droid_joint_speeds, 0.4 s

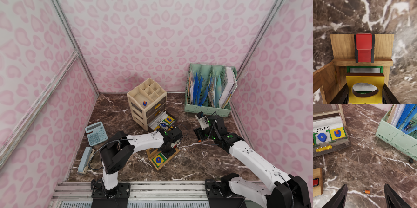R joints 20 63 40 -23 1 -7, 301 -198 152, 67 23 -71, 41 -91 9, 64. L joints -57 107 71 -45 0 -6, 199 -3 42, 8 -12 -99, -78 -63 1, 50. Camera -117 55 887, 64 1 -77, 0 -100 -1

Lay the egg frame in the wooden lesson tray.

[0.00, 0.00, 0.00, 0.00, 0.00, 0.00, 0.33, 0.00, 0.00, -0.01, 0.00, 0.00, 0.00, 0.60]
